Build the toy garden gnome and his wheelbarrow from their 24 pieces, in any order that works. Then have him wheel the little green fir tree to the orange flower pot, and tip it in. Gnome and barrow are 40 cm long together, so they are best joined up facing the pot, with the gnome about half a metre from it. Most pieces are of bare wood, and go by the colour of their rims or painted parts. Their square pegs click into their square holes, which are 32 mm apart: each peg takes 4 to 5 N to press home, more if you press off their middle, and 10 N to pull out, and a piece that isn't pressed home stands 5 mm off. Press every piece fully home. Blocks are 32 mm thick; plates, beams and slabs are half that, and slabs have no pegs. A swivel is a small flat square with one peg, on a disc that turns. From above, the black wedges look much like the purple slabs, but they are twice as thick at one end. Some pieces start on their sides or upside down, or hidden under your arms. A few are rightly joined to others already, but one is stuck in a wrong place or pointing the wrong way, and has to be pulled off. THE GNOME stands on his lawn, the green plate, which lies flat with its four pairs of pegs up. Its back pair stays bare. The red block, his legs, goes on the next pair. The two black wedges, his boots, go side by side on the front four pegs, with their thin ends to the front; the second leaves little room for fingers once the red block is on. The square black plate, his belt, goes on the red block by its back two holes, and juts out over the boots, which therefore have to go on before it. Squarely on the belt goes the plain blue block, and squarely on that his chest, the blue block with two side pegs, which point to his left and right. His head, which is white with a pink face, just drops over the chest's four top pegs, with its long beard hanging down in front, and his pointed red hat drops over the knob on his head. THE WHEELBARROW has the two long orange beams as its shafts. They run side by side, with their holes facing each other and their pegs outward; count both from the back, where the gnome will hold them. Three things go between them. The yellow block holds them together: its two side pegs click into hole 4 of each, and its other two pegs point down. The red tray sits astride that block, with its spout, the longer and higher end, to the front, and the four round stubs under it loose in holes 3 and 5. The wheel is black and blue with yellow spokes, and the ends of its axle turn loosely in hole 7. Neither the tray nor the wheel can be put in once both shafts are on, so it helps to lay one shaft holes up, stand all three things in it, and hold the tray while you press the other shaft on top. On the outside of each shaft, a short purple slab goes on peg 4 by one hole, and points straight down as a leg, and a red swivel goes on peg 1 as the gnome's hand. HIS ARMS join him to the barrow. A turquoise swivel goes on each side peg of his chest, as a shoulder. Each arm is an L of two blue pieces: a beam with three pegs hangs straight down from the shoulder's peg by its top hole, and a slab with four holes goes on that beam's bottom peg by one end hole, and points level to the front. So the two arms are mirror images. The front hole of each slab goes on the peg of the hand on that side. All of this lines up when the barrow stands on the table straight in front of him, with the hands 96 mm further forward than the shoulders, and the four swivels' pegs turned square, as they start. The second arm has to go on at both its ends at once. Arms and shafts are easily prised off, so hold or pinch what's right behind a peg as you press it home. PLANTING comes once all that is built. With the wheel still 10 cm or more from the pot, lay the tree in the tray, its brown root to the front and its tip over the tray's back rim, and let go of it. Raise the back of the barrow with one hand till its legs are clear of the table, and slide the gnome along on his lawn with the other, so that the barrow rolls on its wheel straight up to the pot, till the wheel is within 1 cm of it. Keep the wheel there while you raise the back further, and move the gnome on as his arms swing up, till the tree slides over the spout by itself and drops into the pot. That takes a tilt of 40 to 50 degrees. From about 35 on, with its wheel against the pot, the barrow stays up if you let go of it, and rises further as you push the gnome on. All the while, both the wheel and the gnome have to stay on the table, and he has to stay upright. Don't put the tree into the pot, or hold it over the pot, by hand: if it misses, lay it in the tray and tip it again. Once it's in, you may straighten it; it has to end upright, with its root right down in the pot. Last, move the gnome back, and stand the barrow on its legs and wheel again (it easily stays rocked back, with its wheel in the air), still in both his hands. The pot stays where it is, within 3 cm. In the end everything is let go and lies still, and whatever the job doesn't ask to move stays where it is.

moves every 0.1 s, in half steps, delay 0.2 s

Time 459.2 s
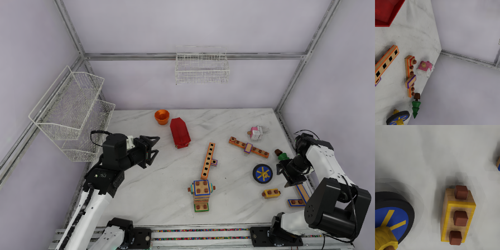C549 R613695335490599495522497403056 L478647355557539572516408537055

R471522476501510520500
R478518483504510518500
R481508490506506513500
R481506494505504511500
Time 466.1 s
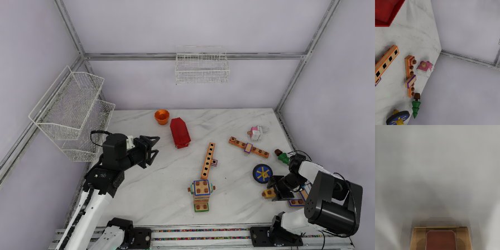C549 R605717329475597497512499401056 L478647355557539572516408537055

R500500500500500500460
R500500500500500500460
R500500500500500500464
R500500500500500500470
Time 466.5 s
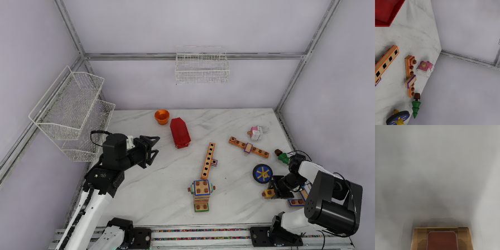C549 R605717329475597497512500401034 L478647355557539572516408537055

R500500500500500500470
R500500500500500500470
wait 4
R500488500 L522514513497512506500
R500478500 L544530529491522511500
R500472500 L551532534492526515500
R501442506502498500490 L559542533492530517500
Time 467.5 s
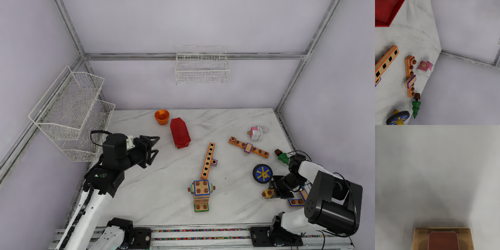C549 R605717329475597496512499401031 L479647356558540571518409537055

R502416516506496499490 L558540525496530515500
R502398518508494499490 L561528522502534514500
R497424506504496501490 L544516516503526510500
R488428504504490503490 L546526514501528510500
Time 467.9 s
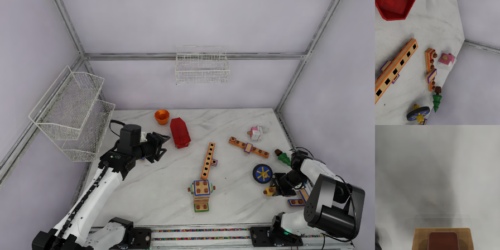C549 R606710331476597498512501401031 L487657362562551559530414542055

R485426510509482505490 L554534513499530510500
R485412526517478504490 L565544516497534510500
R486416536523474503490 L568556513495536511500
R482428535523472503490 L566558510497536510500
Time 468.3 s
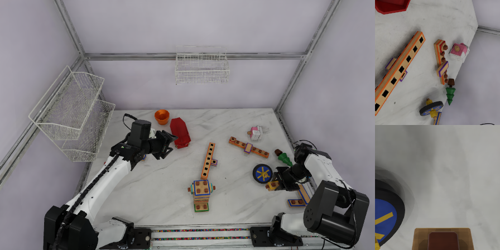C549 R605700334475597500516504401031 L495662366566556550540417540055

R480438533523470503490 L568556507499536510500
R485454524518478502490 L549536502501528506500
R485458528520478501490 L548538498501528506500
R486458534522476501490 L550544498499530506500
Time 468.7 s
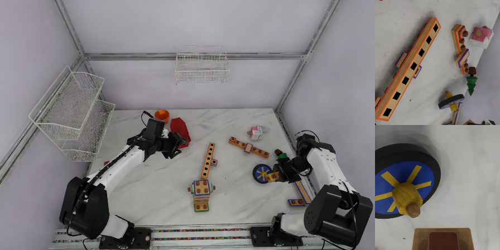C549 R603691340474596507527514405031 L505673369569563537552422536055

R484452544526472501490 L562560498497534506500
R489458538522476501490 L546550494497526504500
R484458544526472501490 L525528489498518502500
R479456553531466502490 L511502491500510500500
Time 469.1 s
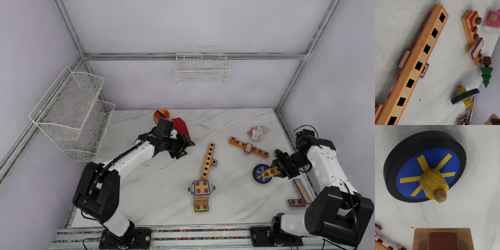C549 R601686344472595512536522409031 L512681370570566527559425530055

R470450564538460501490 L507496493502508498500
R467448571543458503490 L507498491500508498500
R465450573547456502490 L507500489498506498500
R465450575549456502490 L507502489498506498500
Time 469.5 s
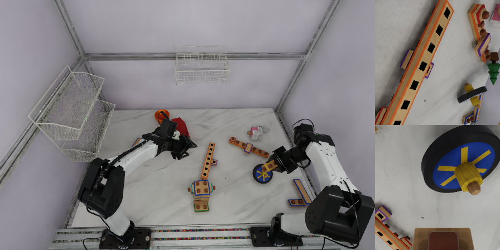C549 R597682350468593518548532418031 L514683370570567525561426528055

R463450575550456500490 L505502489498506498500
R461448576550454500490 L505502489498506498500
R457448576552454499490 L505502489498506498500
R457450574553456501490 L505502489498506498500
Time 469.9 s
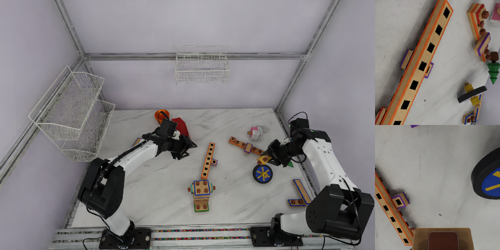C549 R591678357462589526562545436031 L514683370570567525561426528055

R455450570555456501490 L505502489498506498500
R454450568555456501490 L505502489
R450450569557456501490 L503502492
R448450567557456501490 L501504494
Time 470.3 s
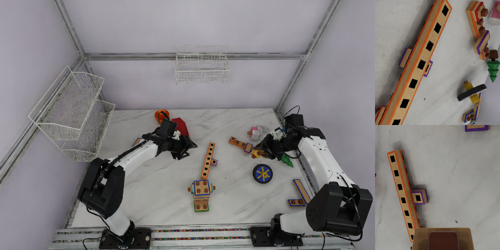C549 R584675365455583533572555458031 L514683370571566524561425527055

R448450563559456501490 L501504494
R447452559559456501490 L501504494
R447456555559456501490 L501504494
R444462550557456501490 L501504494
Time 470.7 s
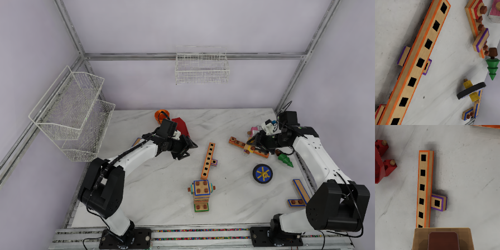C549 R577672371448576538577561484031 L514682369572566524560425526055

R441470544557456503490 L499504496
R441472540557456503490 L499504496
R440472538559458503490 L498504496
R440470536559458503490 L498504496
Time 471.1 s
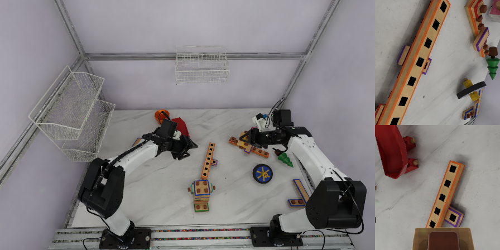C549 R568670376439568542577562511031 L514682369572566523560425526055

R440472532561458504490 L498504496
R439474530561458504490 L498504496
R439476526561458504490 L498504496
R439476524563458504490 L498504496
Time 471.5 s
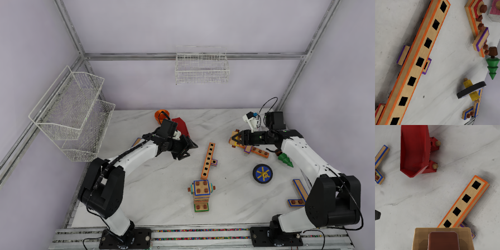C549 R560671378431559542572558537031 L514682369572566523560425526055

R438478520565458506490 L498504496
R440482516565460506490 L498504498
R439486512566460508490
R439488510566460508490
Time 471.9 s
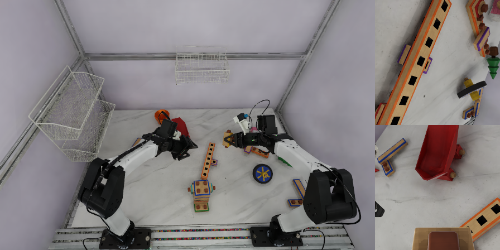C549 R551673379423550539562550560031 L514683369572566523561425527055

R440494506566462510490
R442500503568462509490
R446514501566464510490
R450522502564466510490
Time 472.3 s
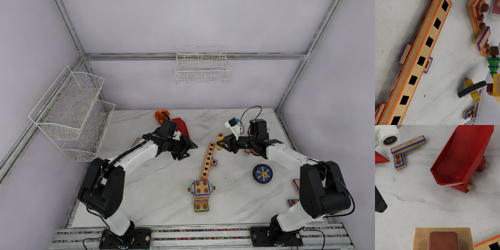C549 R542678378415541533549537579031 L514683369572566523561425527055

R465504507554476509490
R475500507548482510490
R481496509542486511490
R483506506537486509490
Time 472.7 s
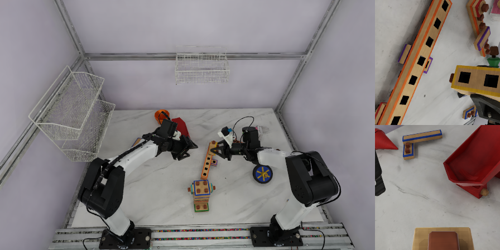C549 R536688377410535528537524590031 L514683369572566523561425527055

R485500506529488506490
R489494505527490507490
R491488505527492507490
R492496503523492505490
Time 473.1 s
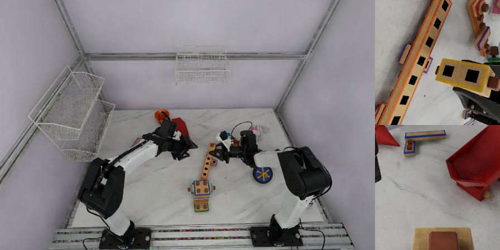C549 R534693377409531527533518593031 L514683369572566523561425527055

R492500501519494506490
R492496503519494506490
R492496503519494506490
R493496505519494506490
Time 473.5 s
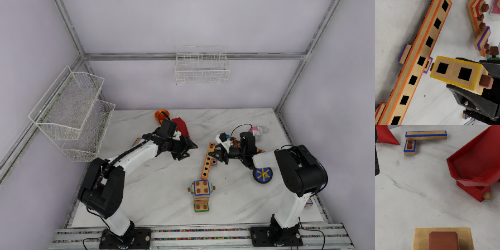C549 R534695376408529527532515594031 L514683369571566523561425527055

R492494503519494504490
R494490503517494504490
R494484503517494504490
R495482505517496504490
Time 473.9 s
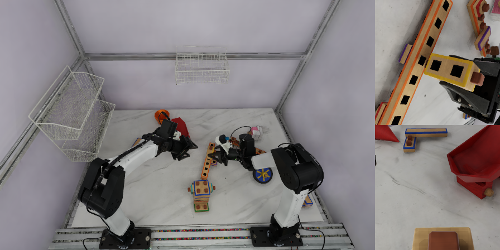C549 R533698376408529527532514594031 L514683369571566523561425527055

R495482505515496504490
R497484504515496504490
R497484504515496504490
R497484504513496504490
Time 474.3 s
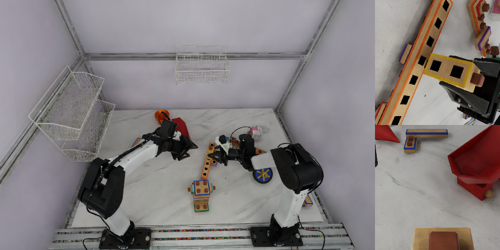C549 R533697376408528527531513594031 L514683369571566523561425527055

R496484502513496504490
R496484502513496504490
R496484502513496504490
R497484504512496502490
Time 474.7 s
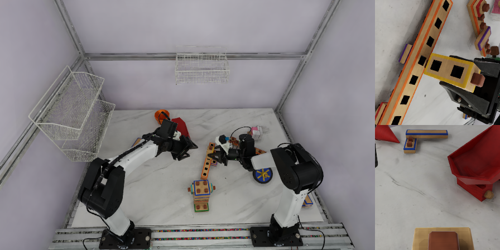C549 R533697376408528527531512594031 L514683369571566523561425527055

R497484504512496502490
R497484504512496502490
R497484504512496502490
R497484504512496502490
R497484504513496504490
R497484504511496505490
R497486504508496503490
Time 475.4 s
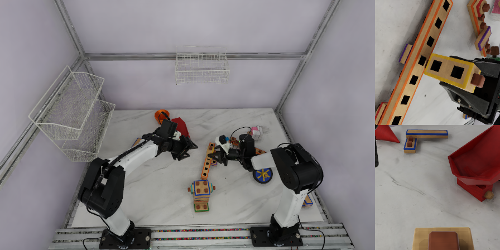C549 R533697376408528527531511594031 L514683369571566523561425527055

R499490504506498503490
R499492504506498501490
R499492504506498501490
R499492504506498501490
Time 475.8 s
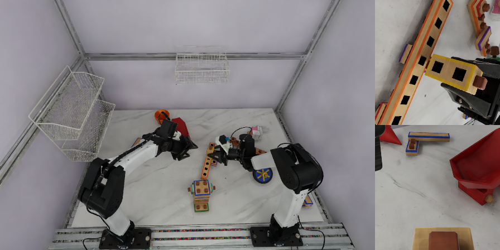C549 R533696376407527526530510595031 L514683369571566523561425527055

R499492504
R499492504
R499492504
R499492506
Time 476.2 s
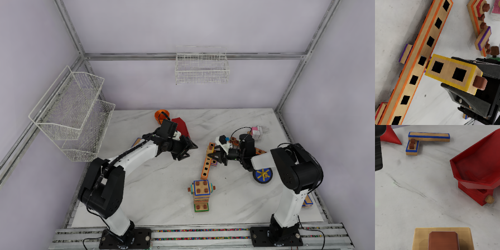C549 R533696376407526526530509595031 L514683369571566523561425527055

R499492506
R499492506
R499492508
R499492508
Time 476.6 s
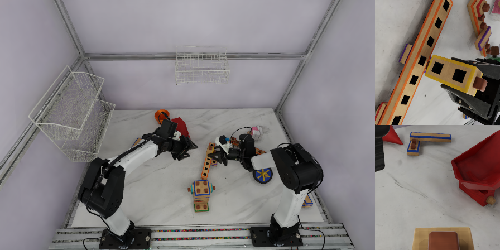C549 R533696376407526526529509595031 L514683369571566523561425527055

R499494508
R499494508
R499494508
R499492508
R499492508
R499492506
R499494506
R501494506
R501494506
R501496504
R501496504
R501496504
R501496504
R501496504
R501496504
R501496504
R501496504
R501496504
R501496504
R501496504
R501498504
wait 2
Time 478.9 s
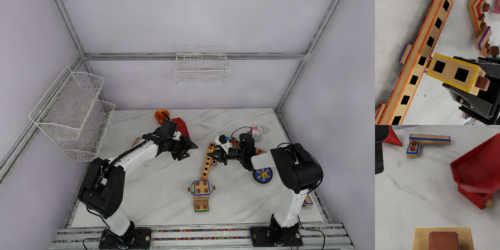C549 R532696376407525526529508595031 L514683369571566523561425527055

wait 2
R502506500
R502512498
R502518498
R501520496500502500490
R503520494
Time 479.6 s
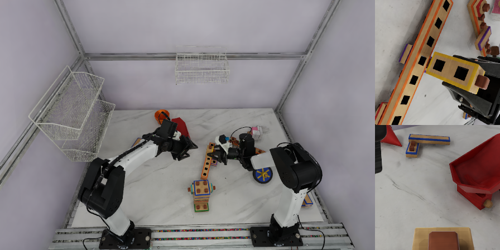C549 R532696377407525526529507596031 L514683369571566523561425527055

R503514494
R505512491
R505512491
R505514491494502499490
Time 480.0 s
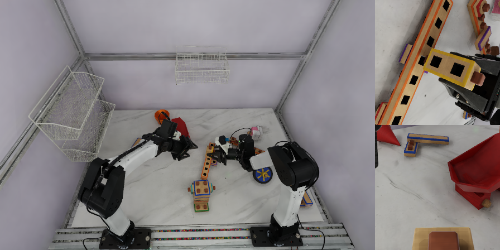C549 R532697377407524527529506596031 L514683369571566523561425527055

R505514489494502499490
R505514489494502499490
R505514489494502499490
R505514489494502499490
R505514489494502499490
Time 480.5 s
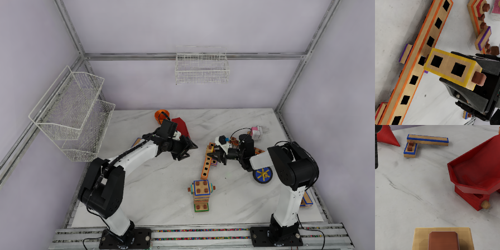C549 R532697378407524527529505596031 L514683369571566523561425527055

R503512492494502499490
R503510494
R503510494
R503510494
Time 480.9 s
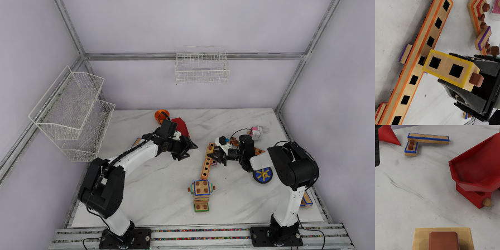C549 R532698377407524527529505596031 L514683369571566523561425527055

R503510494
R503510494
R502508498
R502504500
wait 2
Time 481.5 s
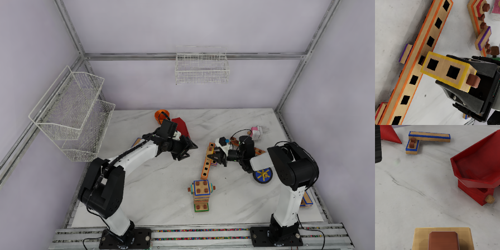C549 R532698376407525526529507596031 L514683369571566523561425527055

R500508502
R502514502
R502514502
R502510500
R500504500
R500504500
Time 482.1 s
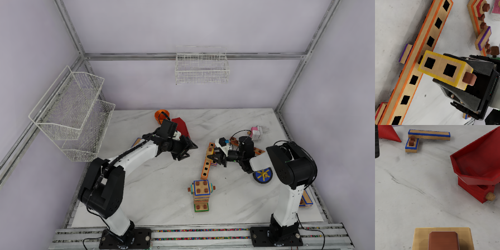C549 R532700376407525526529507595031 L514683369571566523561425527055

R500504500
R502510500496502499490
R504516498494502497490
R504518498494502497490
R503520496492502497490
R503522494491502495490
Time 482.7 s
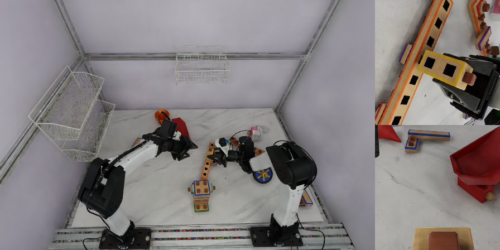C549 R533700376407525527529507595031 L514683369571566523561425527055

R503518496492502497490
R501514496494502497490
R503514496494502497490
R503514496494502497490
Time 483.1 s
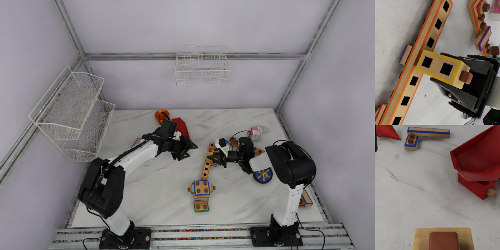C549 R533701376407525527529508595031 L514683369571566523561425527055

R504514498494502497490
R503514496494502497490
R503514496494502497490
R504514498494502497490
R503514496494502497490
R503514496494502497490
R501514496494502497490
R503514496494502497490
R504514498494502497490
R504514498494502497490
R503514496494502497490
R501514496494502497490
R503514496494502497490
R504514498494502497490
R504514498494502497490
R503514496494502497490
R501514496494502497490
R503514496494502497490
R504514498494502497490
R504514498494502497490
R503514496494502497490
R505526491489502495490
R506540487483504492490
R508550483481504490490
R510556481477506491490
R512562480474506489490
R512560480474506489490
R511566476472506487490
R513570474470506488490
R515576472468506486490
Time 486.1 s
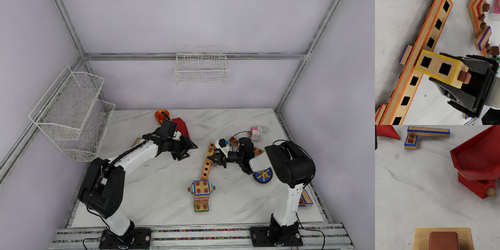C549 R533702376407525527529507595031 L514683369571566523561425527055

R514580470464506486490
R514580470464506486490
R513576472466506486490
R513576472466506486490
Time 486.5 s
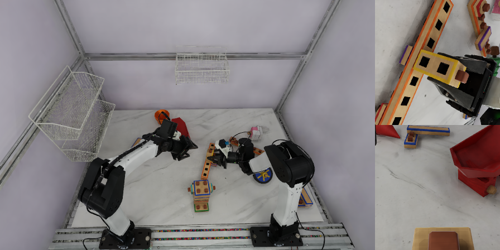C549 R533703375407525527530507595031 L514683369571566523561425527055

R513576472466506486490
R513576472466506486490
R513576472466506486490
R513576472466506486490
R513576472466506486490
R513576472466506486490
R509556479474504489490
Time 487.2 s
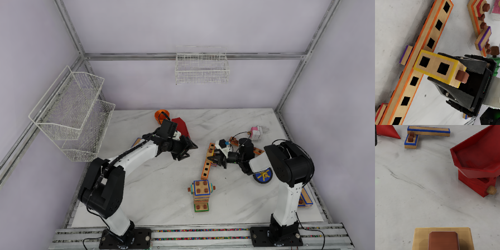C549 R533702375407525527529507595031 L514683369571566523561425527055

R506538485483504492490
R503520492491502495490
R500504498498500500490
R500504498498500498526
R500506500498502498526
R500506500498502498522
R500506500
R500506500
R500506500
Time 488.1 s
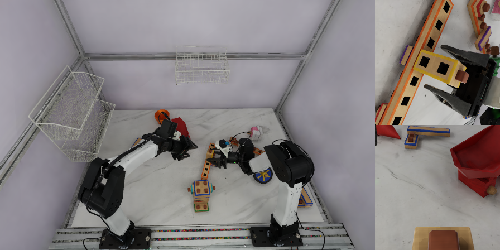C549 R533703375407525527529507595056 L514683369571566523561425527055

R500506500
R500504498
hold
hold
R512492496
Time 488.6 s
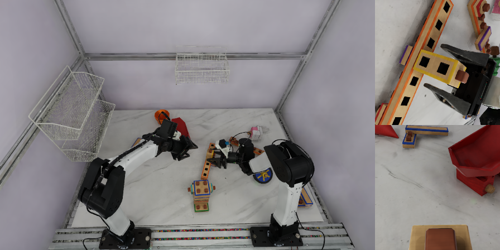C549 R533703376407525528530507595056 L514683369571566523561425527055

R524484497
R550458494496502499500
R568428493498502498500
R565416504491508495500
R549430508483510492500
